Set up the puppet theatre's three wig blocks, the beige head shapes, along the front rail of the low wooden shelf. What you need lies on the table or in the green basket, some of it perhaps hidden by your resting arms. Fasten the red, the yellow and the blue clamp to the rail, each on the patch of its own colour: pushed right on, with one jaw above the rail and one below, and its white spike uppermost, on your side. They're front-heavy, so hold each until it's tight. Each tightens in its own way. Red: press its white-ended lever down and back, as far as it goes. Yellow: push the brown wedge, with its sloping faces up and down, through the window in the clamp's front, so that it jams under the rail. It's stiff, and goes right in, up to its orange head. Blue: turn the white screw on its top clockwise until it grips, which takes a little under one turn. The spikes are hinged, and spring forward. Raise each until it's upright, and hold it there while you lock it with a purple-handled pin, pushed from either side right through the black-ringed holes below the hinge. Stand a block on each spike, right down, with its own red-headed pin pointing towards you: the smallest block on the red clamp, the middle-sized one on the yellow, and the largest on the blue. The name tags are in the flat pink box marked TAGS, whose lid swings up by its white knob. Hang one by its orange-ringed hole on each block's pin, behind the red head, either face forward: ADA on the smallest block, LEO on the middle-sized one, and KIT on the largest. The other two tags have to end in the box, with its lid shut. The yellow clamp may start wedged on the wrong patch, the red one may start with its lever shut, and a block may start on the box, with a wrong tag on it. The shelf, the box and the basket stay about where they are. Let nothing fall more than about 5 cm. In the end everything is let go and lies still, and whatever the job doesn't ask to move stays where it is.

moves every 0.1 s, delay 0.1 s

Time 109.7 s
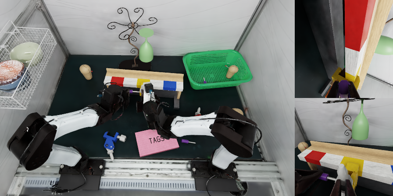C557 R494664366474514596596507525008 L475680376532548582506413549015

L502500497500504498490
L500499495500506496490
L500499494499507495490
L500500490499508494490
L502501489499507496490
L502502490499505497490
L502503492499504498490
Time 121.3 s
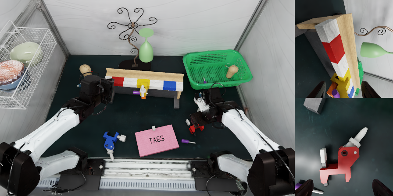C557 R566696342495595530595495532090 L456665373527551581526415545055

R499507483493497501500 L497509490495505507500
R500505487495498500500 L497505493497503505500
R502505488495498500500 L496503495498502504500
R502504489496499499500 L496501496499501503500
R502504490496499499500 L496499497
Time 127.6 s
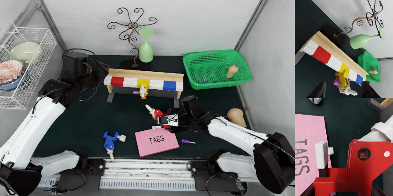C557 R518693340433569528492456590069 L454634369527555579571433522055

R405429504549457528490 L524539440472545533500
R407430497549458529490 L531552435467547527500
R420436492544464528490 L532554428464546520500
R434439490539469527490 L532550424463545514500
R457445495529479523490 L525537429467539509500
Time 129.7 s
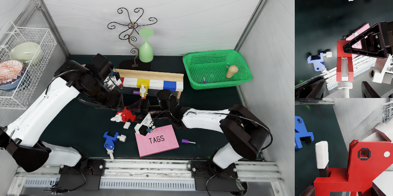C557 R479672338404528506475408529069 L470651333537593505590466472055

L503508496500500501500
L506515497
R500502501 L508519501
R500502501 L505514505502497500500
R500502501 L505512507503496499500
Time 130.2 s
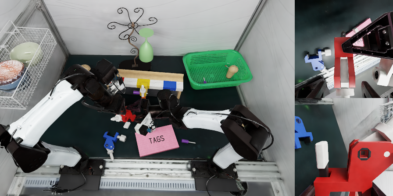C557 R479672338404528507475407528069 L471657331535594501589467470055

L505510508504496499500
L505513507503497499500
L505511507503497500500
L503507508504497499500
L503506507504497499500
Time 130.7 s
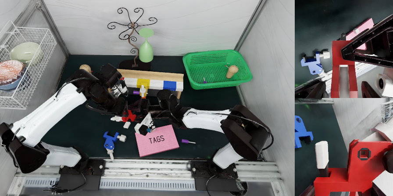C557 R479672338404528507475408529069 L473661331536593501589466470055

L502507506503497500500
L503507506503497500500
L503508506503497500500
L501506506503496500500
L500504506503496500500
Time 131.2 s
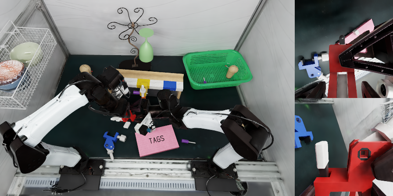C557 R479672338404528507475408529069 L475664331536593501589466470055

L499501506503497500500
L499500505503497500500
L499500504502497500500
L498500504502497500500
L498500503
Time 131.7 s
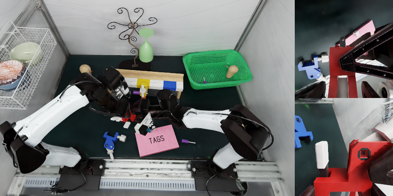C557 R479672338404528507475408529069 L475665332536593502589466471055

L499500502502499500460
L499500502501499500460
L500500502500499500462
L500500501500500501469
L500501501500500501469
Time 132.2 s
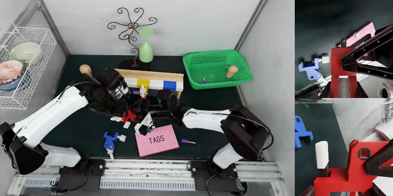C557 R479672338404528507475408529069 L475665332536593504590466471032

L500500501500500500469
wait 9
R500500500499500500524
R500500500499500500524
R500501500500500500521
R502507498
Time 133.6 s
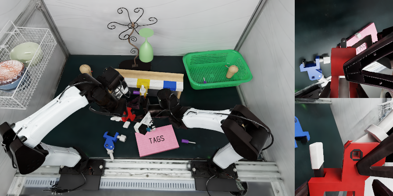C557 R478670339404526508477407528091 L474665333535594505590468471032

R503510498498500497500 L501499499
R503510497498500497500
R503510497498500497500 L497503511502498502490
R503509498498500498500 L493507523505495504490
R517505498 L483513544510491509490
R529499498 L474517563515488513490
R524502511501510495500 L465519572518487517490
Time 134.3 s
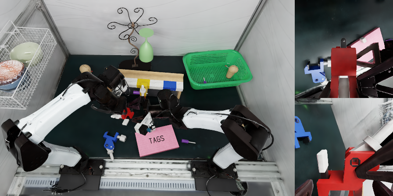C557 R480672338404528508476408530091 L472668339530595508593473476032

R510504522505519493500 L460518578521486519490
R493518537507532489500 L461513566519488518490
R484529547507542487500 L464509555516490516490
R482529551509550489500 L476503535512495511490
R486519554513555492500 L485500521508498507490
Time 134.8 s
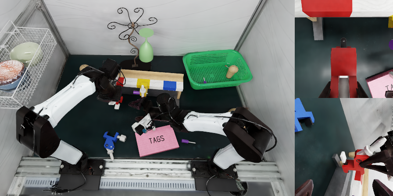C557 R481679345413539532472410533091 L460675362509596528599494489032

R495506547517556497460 L492498512506499504490
R502496541520555501460 L494498508504500503490
R509490530521553504460 L494499506503499503490
R512488522521551506460 L494499506503499503490
R513484513521547508460 L495499505503499502490
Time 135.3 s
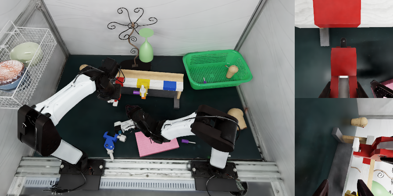C557 R475689353448537577479407530035 L458675365505595532599498489032

R512483507521544510476 L496499504
R505484507519539510494 L498500501
R497485509517535510500
R493487513514529509500
R492489515511523507500
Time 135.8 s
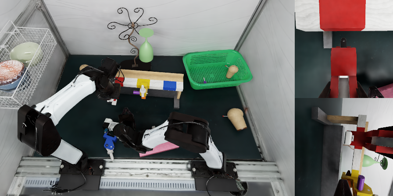C557 R471688355484515597494401515000 L457676366503594534600500490032

R492491517507516504500
R489493519505511502500
R494495515503507501500
R500498510502506499500
R505500506501505499500
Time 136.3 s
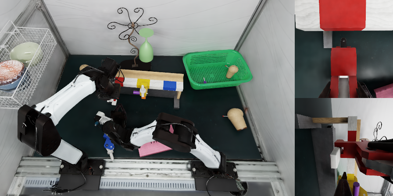C557 R465685360495508600501400508000 L457676366503594534600500490032

R504500504501505499500
R504500504501504499500
R504500504501504499500
R504501503501504499500
R503501503501503499500
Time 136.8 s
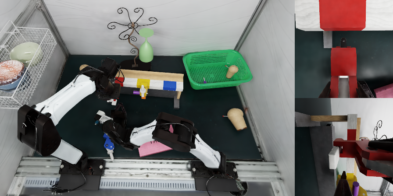C557 R465685360498507600500400507000 L457676366503594534600500490032

R502500501
hold
hold
hold
hold
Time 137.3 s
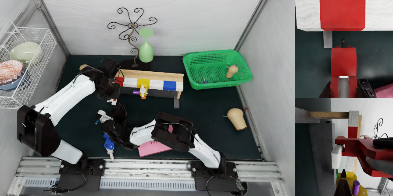C557 R466686361500507600499400507000 L457675366504594534600500490032

hold
hold
hold
L500499509
L500498517499500499490
L501498524
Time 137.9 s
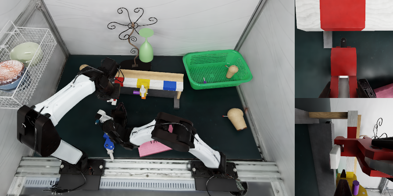C557 R466685361500506600500400506000 L457675366504594535600500490032

L502500529
L503506526
L504509523
L504510521
L504508521
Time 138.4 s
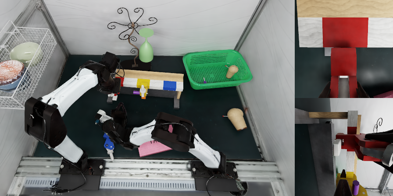C557 R466685361500506600500400506000 L457676374503594534600500491032

R492501506 L504506518
R487501510 L504504516
R482501514 L503502513
R484504514 L503502511
R487506512 L502502510
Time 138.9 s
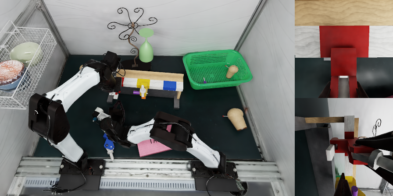C557 R463684364500506600503400506000 L458678377504594534600500491032

R489507509499500497500 L502502509
R490506507 L502502509
R490505507 L502502509
R491506507 L502502507
R491506508 L502502504
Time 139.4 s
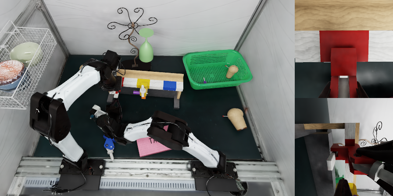C557 R459684367501506600503400506000 L458678379504594534600499490032

R494506507 L502502503
R496506504 L502502503
R497505502 L502502503
R497505502 L501502503
R497504501 L501502503
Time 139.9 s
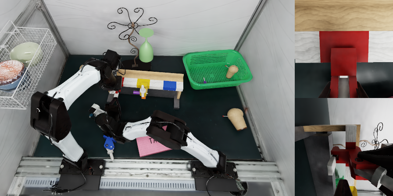C557 R458685368501506600502400506000 L458678379504594533600499490032

R497504502 L501502503
R497504501 L501502503
R498503501 L501502503
R500502501 L501502503
L501502503
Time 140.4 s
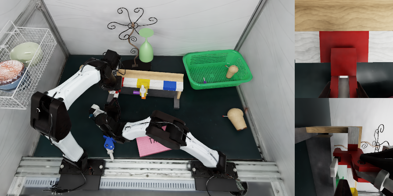C557 R457686369501507600500400507000 L458678379504594533600499490032

L501502503
L501502503
L501502503
L501502503
R500499507 L501502503
R500499514499500500500 L501502503
R500500523 L501502503
R499501529 L501502503
R499510520 L501502503
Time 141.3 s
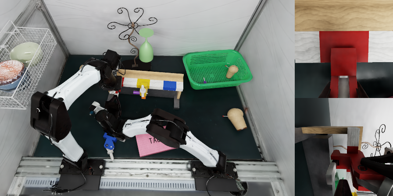C557 R458685374501507600501400507000 L458678379504594533600499490032

R498518509498499498500 L501502503
R497523499499498498500 L501502503
R494523493 L501502503
R494524496498498500500 L501502503
R495525498496498500500 L501502503
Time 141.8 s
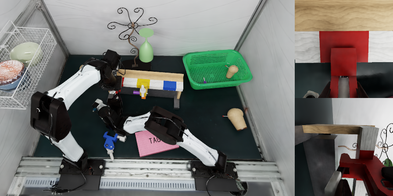C557 R459691379503508600499400508000 L458678379504594533600499490032

R496525501491498501500 L501502503
R497527503487498501500 L501502503
R499528508485499500500 L501502503
R501528510484499500500 L501502503
R505527513484500499500 L501502503
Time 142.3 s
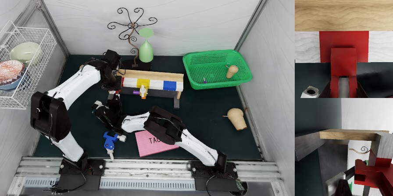C557 R457697380500518598501402518000 L458678379504594533600499490032

R507527514485501499500 L501502503
R507524512489501498500 L501502503
R507521511493501498500 L501502503
R507518511496501498500 L501502503
R506515512 L501502503
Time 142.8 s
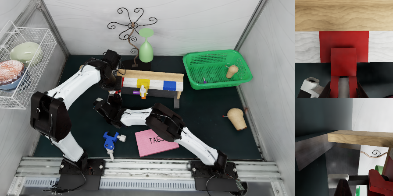C557 R457702385500530595501405530000 L458678379504594533600499490032

R505511514 L501502503
R506510516 L501502503
R507509517 L501502503
R507508517 L501502503
R507507517 L501502503
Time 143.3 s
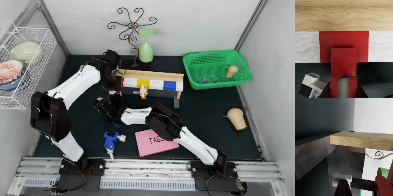C557 R457704387500531595501405531000 L458678379504594533599499490032

R507506516 L501502503
R507505512 L501502503
R504502507 L501502503
R504500507 L501502503
R504500507 L501502503
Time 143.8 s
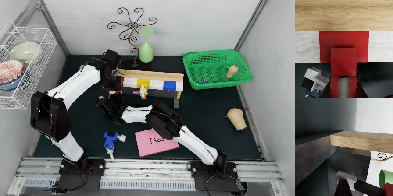C557 R458705390500532595500405532000 L458678379504594533599499490032

R504500507 L501502503
R504500507 L501502503
R504500506 L501502503
R504500506 L501502503
R502497494 L501502503
R501495482500500501500 L501502503
R502490469 L501502503
R504485457 L501502503
R503471450501501504540 L501502503
R499457446502500507540 L501502503
R501453448503500508531 L501502503
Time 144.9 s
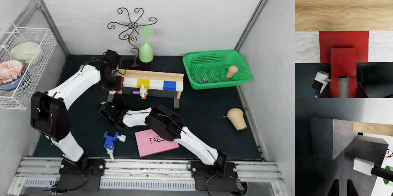C557 R461709382502535594497406535026 L458678379504594533599499490032

R508458452502501507506 L501502503
R514466457502502505500 L501502503
R517471459502502504500 L501502503
R519472459502502504500 L501502503
R519471459502502505500 L501502503
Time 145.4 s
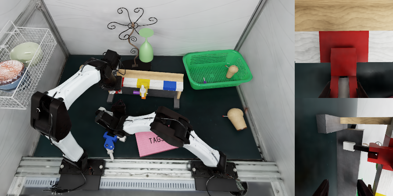C557 R464700368500535594502406535044 L458678379504594533599499490032

R521469459503501505500 L501502503
R522469460503501505500 L501502503
R526470460504501505500 L501502503
R527470460504501505500 L501502503
R533470458505501505500 L501502503
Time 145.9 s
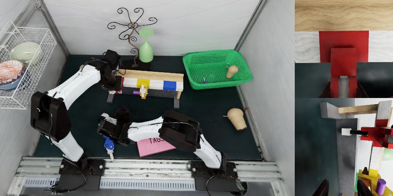C557 R470695355499534594505406534044 L458678379504594533599499490032

R537469457505501506500 L501502503
R547468457505501506500 L501502503
R554468458505501507500 L501502503
R565469465505502508500 L501502503
R573471471504503509500 L501502503
